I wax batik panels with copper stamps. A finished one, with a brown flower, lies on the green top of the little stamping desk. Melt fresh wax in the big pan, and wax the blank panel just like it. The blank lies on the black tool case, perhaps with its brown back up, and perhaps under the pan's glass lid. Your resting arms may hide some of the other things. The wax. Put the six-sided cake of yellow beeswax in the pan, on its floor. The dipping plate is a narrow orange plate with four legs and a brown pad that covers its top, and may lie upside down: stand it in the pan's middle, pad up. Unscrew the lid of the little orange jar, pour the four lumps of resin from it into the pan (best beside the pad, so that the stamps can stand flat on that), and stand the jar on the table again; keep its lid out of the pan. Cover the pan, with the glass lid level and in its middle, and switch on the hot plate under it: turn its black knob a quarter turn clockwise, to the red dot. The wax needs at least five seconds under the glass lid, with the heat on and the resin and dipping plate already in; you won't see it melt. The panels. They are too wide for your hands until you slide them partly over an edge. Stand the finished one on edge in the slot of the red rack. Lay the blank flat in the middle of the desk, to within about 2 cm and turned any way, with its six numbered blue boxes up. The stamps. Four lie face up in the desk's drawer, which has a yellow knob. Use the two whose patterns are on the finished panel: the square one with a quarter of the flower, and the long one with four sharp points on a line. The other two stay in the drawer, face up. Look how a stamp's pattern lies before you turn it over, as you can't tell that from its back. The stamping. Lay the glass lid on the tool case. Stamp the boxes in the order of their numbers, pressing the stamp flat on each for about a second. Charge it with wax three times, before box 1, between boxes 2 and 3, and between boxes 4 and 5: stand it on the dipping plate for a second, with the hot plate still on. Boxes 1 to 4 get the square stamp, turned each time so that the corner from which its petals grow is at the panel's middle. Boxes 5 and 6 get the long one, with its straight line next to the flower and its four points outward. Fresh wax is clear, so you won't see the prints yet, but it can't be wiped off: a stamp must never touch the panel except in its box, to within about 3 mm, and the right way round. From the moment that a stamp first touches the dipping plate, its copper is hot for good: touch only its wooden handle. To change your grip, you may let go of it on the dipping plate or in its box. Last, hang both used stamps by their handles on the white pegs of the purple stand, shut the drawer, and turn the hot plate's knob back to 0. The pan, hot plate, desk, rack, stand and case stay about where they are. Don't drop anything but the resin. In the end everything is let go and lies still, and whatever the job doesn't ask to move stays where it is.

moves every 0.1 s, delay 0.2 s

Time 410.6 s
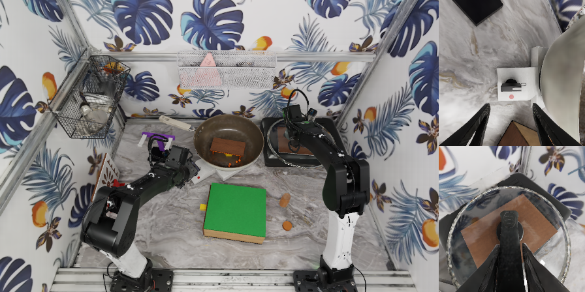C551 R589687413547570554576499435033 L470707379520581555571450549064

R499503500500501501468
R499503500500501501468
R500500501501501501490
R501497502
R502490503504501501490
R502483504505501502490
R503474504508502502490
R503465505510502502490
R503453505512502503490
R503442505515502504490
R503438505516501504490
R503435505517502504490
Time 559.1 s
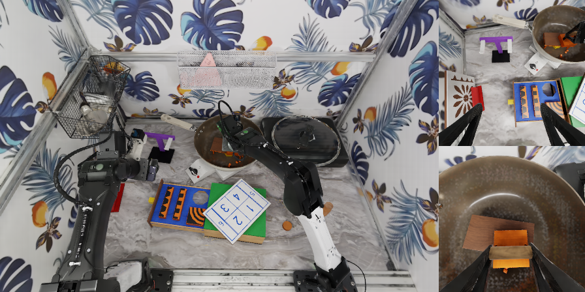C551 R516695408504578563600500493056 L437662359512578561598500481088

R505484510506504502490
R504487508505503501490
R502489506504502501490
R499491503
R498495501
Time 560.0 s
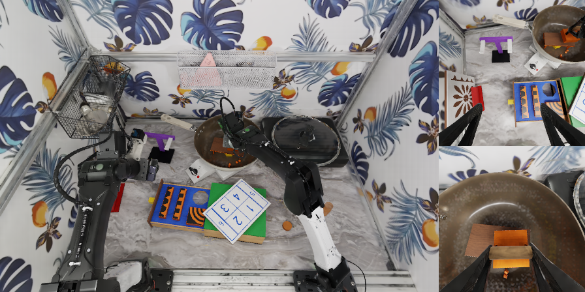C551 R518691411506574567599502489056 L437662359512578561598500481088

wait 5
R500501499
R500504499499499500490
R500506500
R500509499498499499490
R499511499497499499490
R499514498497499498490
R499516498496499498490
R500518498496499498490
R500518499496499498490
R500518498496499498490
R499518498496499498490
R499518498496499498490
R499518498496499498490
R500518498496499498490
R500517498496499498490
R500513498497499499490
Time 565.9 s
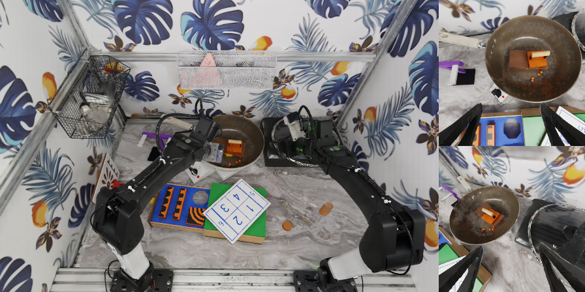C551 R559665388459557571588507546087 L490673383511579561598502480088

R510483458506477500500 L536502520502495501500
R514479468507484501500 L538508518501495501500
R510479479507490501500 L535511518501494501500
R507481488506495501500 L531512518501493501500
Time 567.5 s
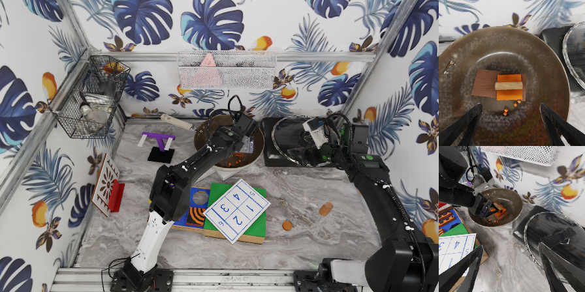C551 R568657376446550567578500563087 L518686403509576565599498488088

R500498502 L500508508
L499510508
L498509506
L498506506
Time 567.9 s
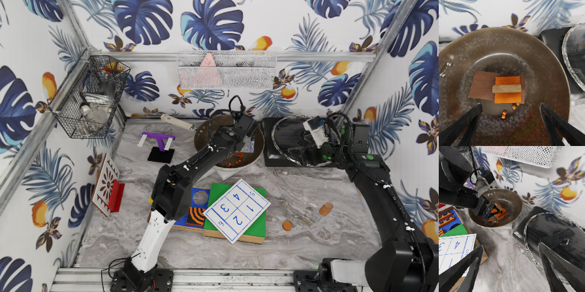C551 R568656376446550567578500563087 L519687404510575565599498488088

L498506505
L498506505
L498506505
L498507504
L499505504
L499503503
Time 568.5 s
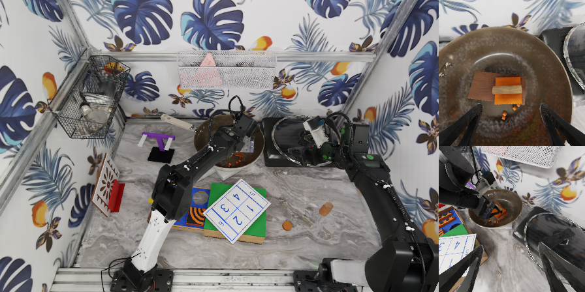C551 R568656376446550567578500563087 L519687404510575565599498488088

L499500502
L499497502
L499496501
L500496501
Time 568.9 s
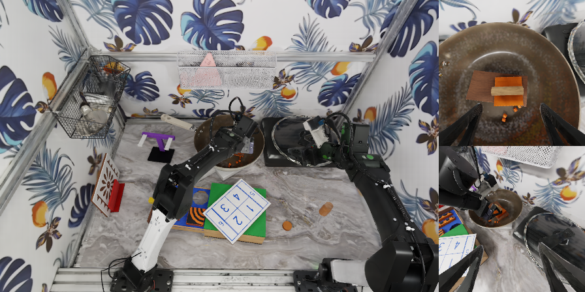C551 R568656376446550567578500563087 L519689405509576565599499488088

L500497501
L500497500
hold
hold
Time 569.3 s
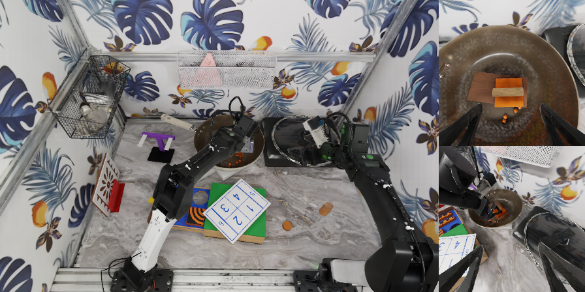C551 R568656376446550567578500563087 L519689405508575566599499488088

hold
L499501501
L499501503500500500500
L497504503
L495506502499499501500
L496506501
L498507500
L500509502499500500500
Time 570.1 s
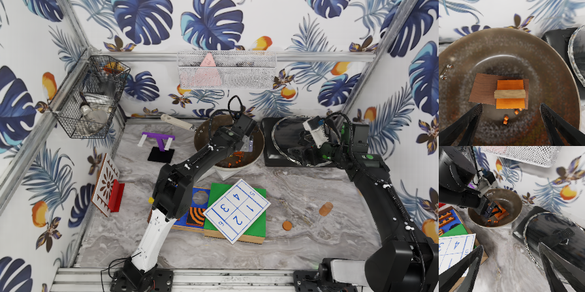C551 R568656376446550567578500563087 L518688406508575566599499489088

L502510505
L502515509
L502518511
L502518512
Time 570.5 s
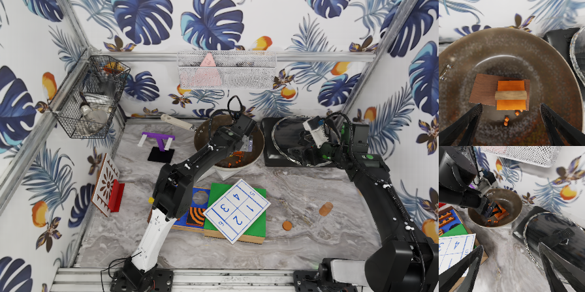C551 R568656376446550567578500563087 L518689407508575566599499489088

L503516512
L503512510
L503509507
L503506503
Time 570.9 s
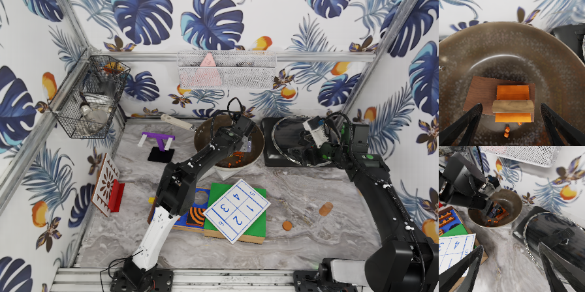C551 R568656376446550567578500563087 L517695411506575566600500490088

L504504502
L504505500
L504506499
L504506499
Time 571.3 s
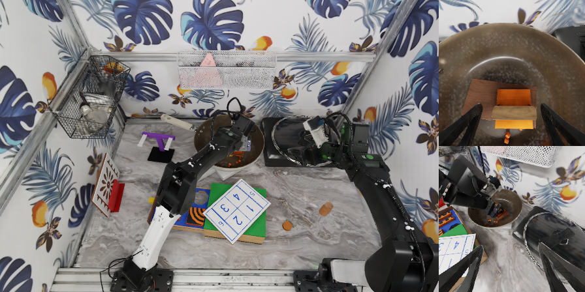C551 R568656376446550567578500563087 L517695412506574566600500491088

L504506499
L503506499498501500460
L502505499498501500460
L502502499499501500460
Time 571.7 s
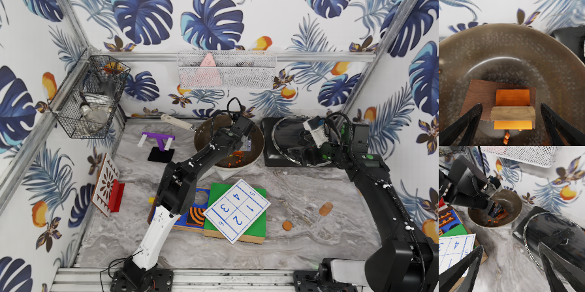C551 R568656376446550567578500563087 L518695412507575566600500490078

L500502498499500501460
L500501498499500501460
L500501498499500501460
L499496498
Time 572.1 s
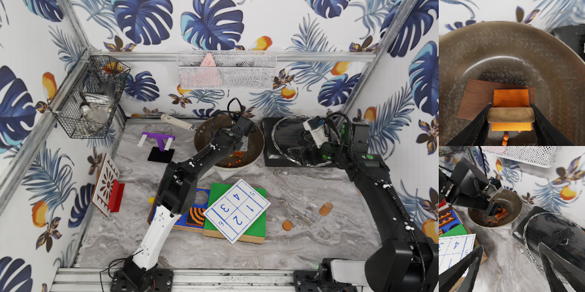C551 R568656376446550567578500563087 L518696413508575566599499490056

L499490497500500500490
L499478497503500498490
L499465498505500496490
L501449491506505495490
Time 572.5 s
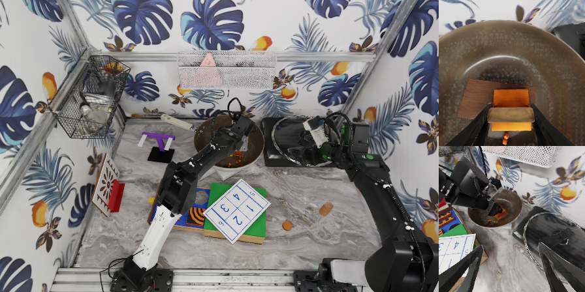C551 R568656376446550567578500563087 L518696412507575565599500489056

L502433484508509494490
L501420471511513493490
L501429476511511493490
L503432472512513492490
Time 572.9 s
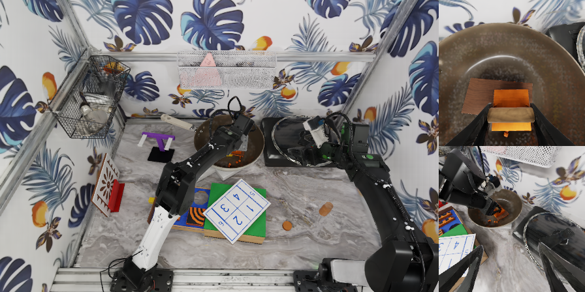C551 R568656376446550567578500563087 L518691409511576565599499485056

L504447470511513493490
L501461459509514495490
L502463455509514495490
L503462456509513494490
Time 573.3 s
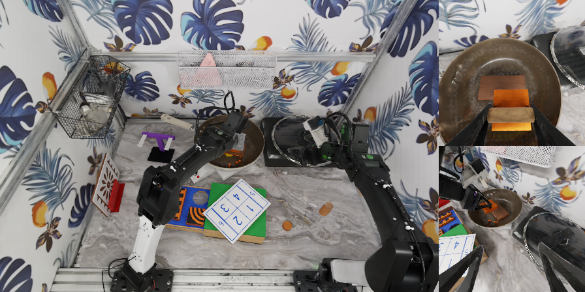C551 R568656376446550567578500563087 L515679400520572566596497474056

L502463458510513493490
L500466458510512493490
L501471471509509494490
L502473470508509494490
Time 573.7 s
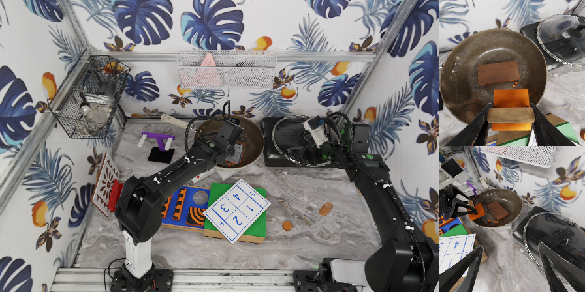C551 R568656376446550567578500563087 L513676385529572563592497462056

L502476468508510494490
L498480457507511494490
L500477468507509494490
L501476469508509493490
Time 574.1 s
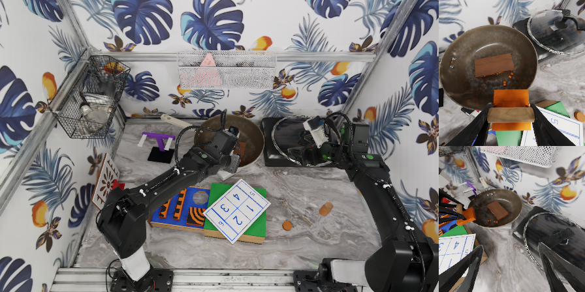C551 R568656376446550567578500563087 L511676374534571561589497454056

L500480468508509493490
L497487457507511495490
L499484468507508495490
L501482470507509494490
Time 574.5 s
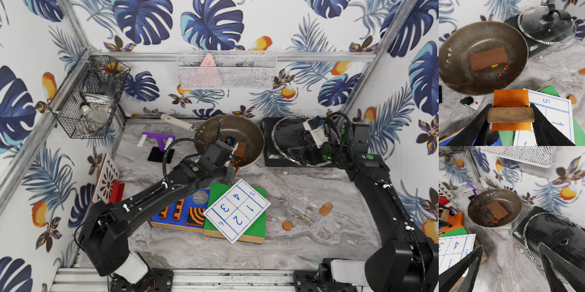C551 R568656376446550567578500563087 L508675363540570559584497446056

L499486468507509494490
L496492459506510495490
L498494458506511494490
L501494464507511493490
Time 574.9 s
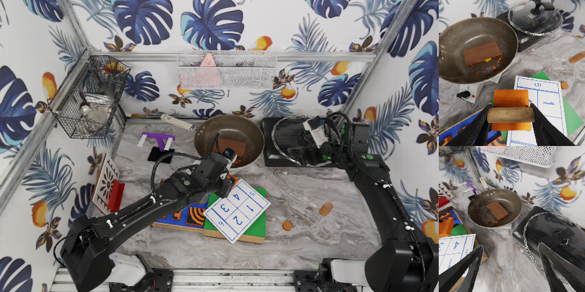C551 R568656376446550567578500563087 L506676352545570556579498439056

L503496472506510493490
L504493483506507494490
L505494490505505495490
L505495494504503496490
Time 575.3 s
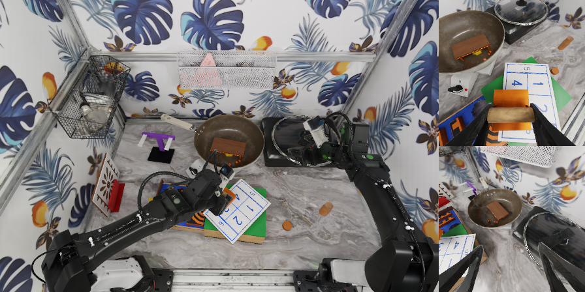C551 R568656376446550568578500563087 L505679341551569551572498431056

L504498494503502496490
L503499495503502496490
L503499496502502497490
L503497497503501497490
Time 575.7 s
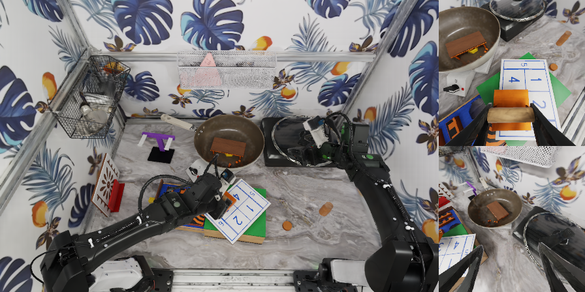C551 R568656376446550568578500563087 L505682339551570550571499429056

L504497498502501497490
L504500498502501498490
L504501499
L504499499502501497490
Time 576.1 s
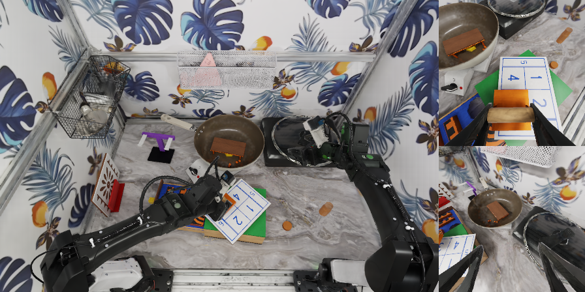C551 R568656376446550568578500563087 L505683338551571549570499429056

L504497498502501497490
L504494499503501496490
L504494499503501496490
L504494499503501496490
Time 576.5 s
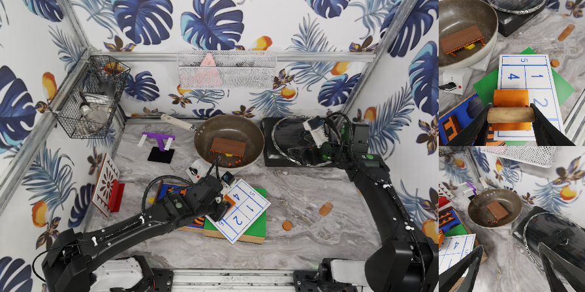C551 R568656376446550568578500563087 L505685338550572548570499429056

L504494499503501496490
L503492500502500497490
L502492500502500497490
L501493501
